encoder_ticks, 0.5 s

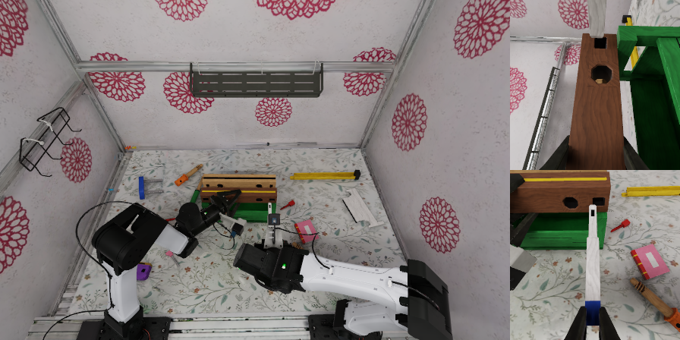R joints 69 74 51 -46 44 62, 205 -97 158, 76 -1 -65, -3 -100 -2, 13. L joints -31 115 38 77 20 89, 376 6 144, 62 -79 0, 0 -1 -100, 44. Camera -117 -51 881, 64 0 -77, -1 -100 -1
2830,2893,2628,1530,2554,2755,13,1695,3356,2476,2929,2278,3057,44

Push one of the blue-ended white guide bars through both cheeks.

2801,2891,2622,1568,2545,2712,0,1695,3356,2476,2929,2278,3057,40
